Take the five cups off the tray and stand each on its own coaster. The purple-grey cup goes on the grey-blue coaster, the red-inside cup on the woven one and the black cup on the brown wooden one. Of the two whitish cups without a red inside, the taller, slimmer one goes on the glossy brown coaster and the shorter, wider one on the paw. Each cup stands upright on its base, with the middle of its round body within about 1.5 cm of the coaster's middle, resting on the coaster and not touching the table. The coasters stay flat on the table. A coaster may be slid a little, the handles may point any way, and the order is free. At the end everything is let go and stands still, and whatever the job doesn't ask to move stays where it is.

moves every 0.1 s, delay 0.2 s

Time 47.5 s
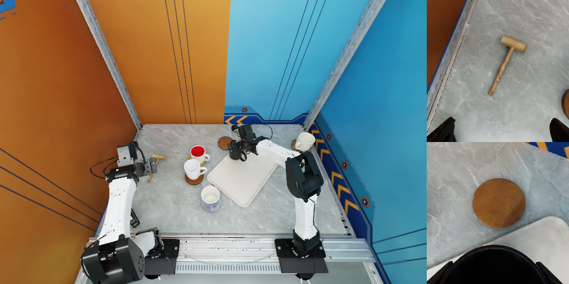C550 R528696407472577558590500544079 L418672359483578560597501526092

R495479509507500503490
R496481508507500503490
R497484505505500502490
R498487503504500501490
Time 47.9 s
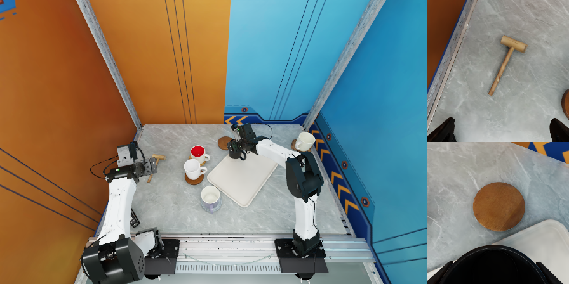C550 R527694408471575560590500544079 L418672359483578560597501526092

R499489501
R499490500
R500491500
R500494500
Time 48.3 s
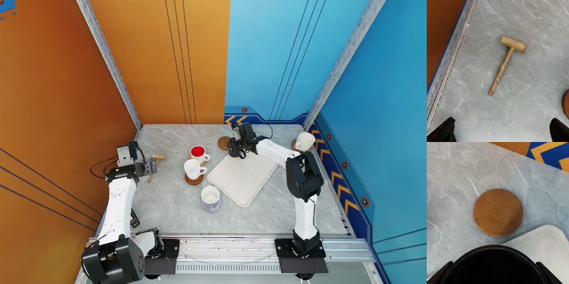C550 R527693409471573562590499544079 L418672359483578560597501526092

hold
R500502500
R500503499
R500503499
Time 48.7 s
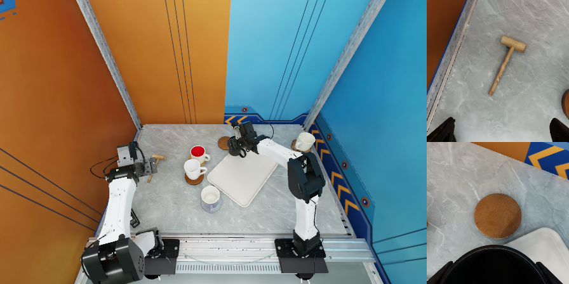C550 R527690409470572563590499544079 L418672359483578560597501526092

R500503499
R501503500
R501503500
R500503499
R500503499
R500503499
R500503500
R499503501
R498503505
R496503509
R493504516
R491511520
R490522523495500498490
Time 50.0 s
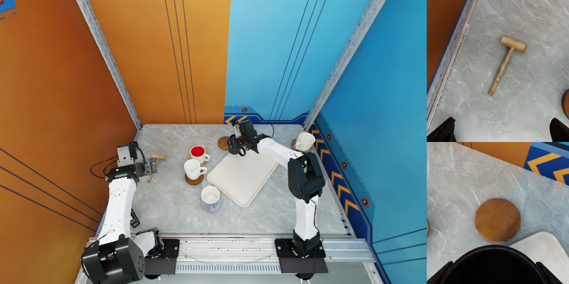C550 R526686412469569566590499544079 L418672359483578560597501526092

R490529523493500497490
R490531524492500497490
R490529524492500497490
R491529522493500497490
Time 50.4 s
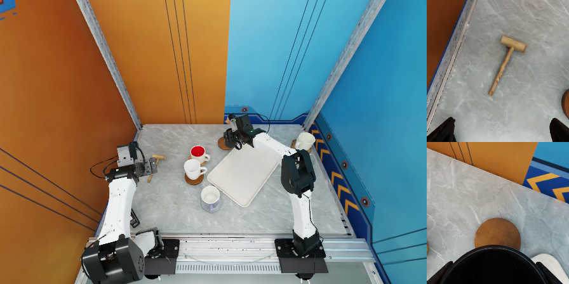C550 R521686422468568567590499544079 L418672359483578560597501526092

R493530519493500497490
R496534514493500497490
R497537512492500497490
R499538508492500497490
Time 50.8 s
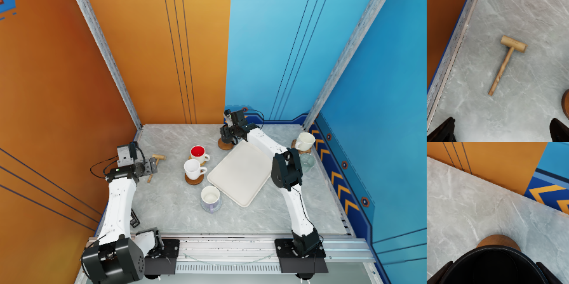C550 R517687431468567567590499544079 L418672359483578560597501526092

R500538506493500497490
R502534502493500497490
R503530501494500498490
R503526500495500498490
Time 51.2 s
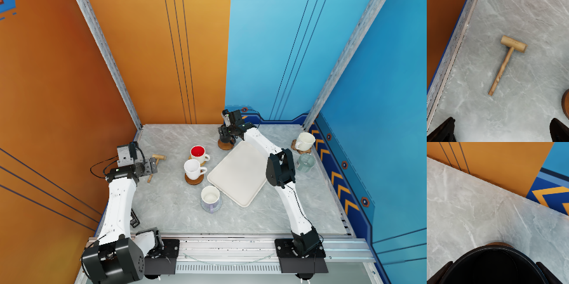C550 R515692434469569565590499544079 L418672359483578560597501526092

R504523499495500498490
R504522499495500498490
R504522499495500498490
R504523499495500498490
R504523499495500498490
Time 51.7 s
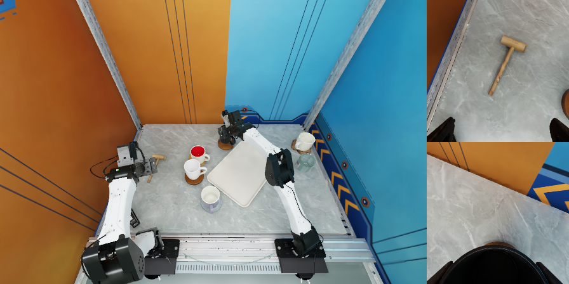C550 R515692434469569565590499544079 L418672359483578560597501526092

R503526500495500498490
R501523501496500499490
R499515502
R498507502
